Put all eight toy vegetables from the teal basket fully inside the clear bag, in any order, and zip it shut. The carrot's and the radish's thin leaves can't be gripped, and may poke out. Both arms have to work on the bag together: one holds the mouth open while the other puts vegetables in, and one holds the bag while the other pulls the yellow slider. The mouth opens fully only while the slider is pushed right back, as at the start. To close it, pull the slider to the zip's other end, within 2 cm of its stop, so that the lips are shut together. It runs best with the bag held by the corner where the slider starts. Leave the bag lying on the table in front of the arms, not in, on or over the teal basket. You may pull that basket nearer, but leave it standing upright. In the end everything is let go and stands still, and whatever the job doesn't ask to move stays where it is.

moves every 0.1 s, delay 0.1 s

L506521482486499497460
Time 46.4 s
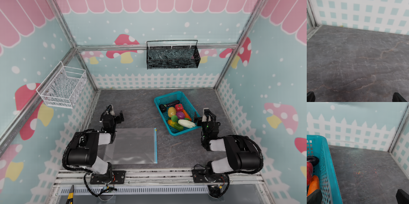C551 R589687373507510599599484494093 L431696380489532594599496513094

L511543463473497494460
L524544443466497491464
L531540429463497490484
L535530425466496491492
L535524425468495493500
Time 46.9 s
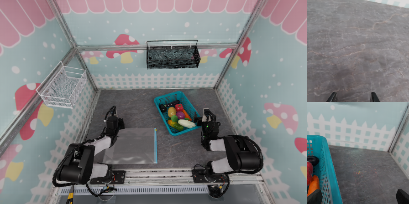C551 R589687373507510599599484494093 L443704363497558581599488511039

L531520430471494500500
L527512438475494505500
L527504447480494510500
L527500452484494513500
L533500457489496512500
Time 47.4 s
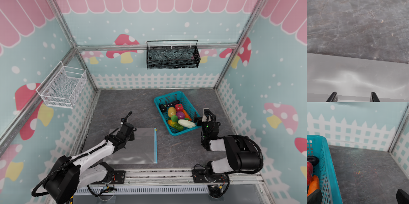C551 R589687373507510599599484494093 L464707341502579561599492508039

L536501461493497509500
L531503472498498505500
L527503482502499501500
L515509492504499500500
L510515498505499500500
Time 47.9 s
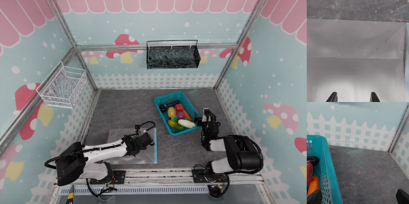C551 R589687373507510599599484494093 L481710328503584555600496501039

L502520501504498502500
L494526500502498505500
L489521500502498506500
L487515499502498507500
L488508500502498506500
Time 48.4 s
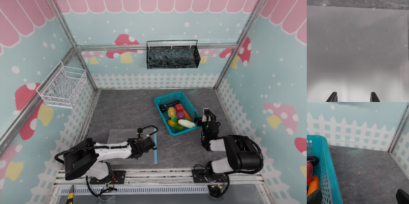C551 R589687373507510599599484494093 L483717328503583556600496501039

L488507499501499506500
L488507498500499506500
L488507497500499506500
L488507497499499506500
L488507497499499506500
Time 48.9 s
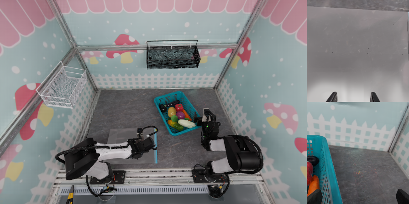C551 R589687373507510599599484494093 L483717328502582557600496502039

L488507497499499506500
L489506496499499506500
L490506496498500505500
L492505495498500504500
L492505495497500503500
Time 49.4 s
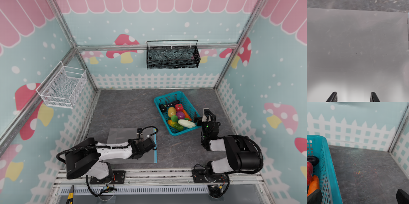C551 R589687373507510599599484494093 L482717329500581559600498502039

L494505495497500503500
L494505495497500502500
L495505494497501502500
L495505495497500502500
L496505495497500502500
L496505495497500502500
L496505495497500502500
L495505495497500502500
L496505495497500502500
L496505495497500502500
L496505495497500502500
L496505495497501502500
L495506495497502502500
L494507495496503502500
L484507494496504502500
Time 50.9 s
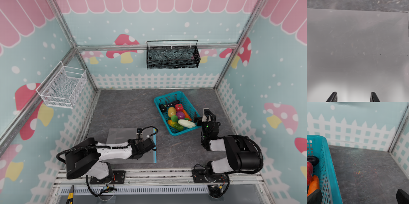C551 R589687373507510599599484494093 L481717329500580559600499503039

L475508493495504503500
L467508493495503503500
L467508494495502503500
L474507494495501502500
L481507495495500501500
